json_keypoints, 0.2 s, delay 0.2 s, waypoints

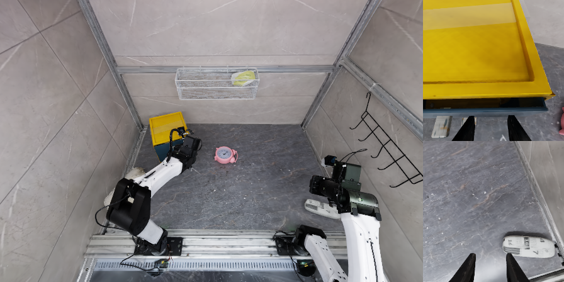R 190 -354 228, 62 -17 -77, -26 -97 0, 33. L 418 221 182, 78 28 -56, 32 -95 -4, 34. Camera -135 70 875, 65 1 -76, 0 -100 -1
{"right": {"points": [115.6, -334.1, 320.4, 196.6, -328.1, 228.1, 182.7, -379.7, 228.0]}, "left": {"points": [324.5, 186.5, 249.7, 426.2, 195.0, 181.1, 408.9, 246.2, 183.2]}}

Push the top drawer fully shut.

{"right": {"points": [115.9, -334.3, 320.3, 196.9, -328.9, 228.0, 182.9, -380.0, 227.9]}, "left": {"points": [332.3, 190.1, 254.0, 436.5, 197.5, 189.4, 419.8, 247.7, 189.9]}}
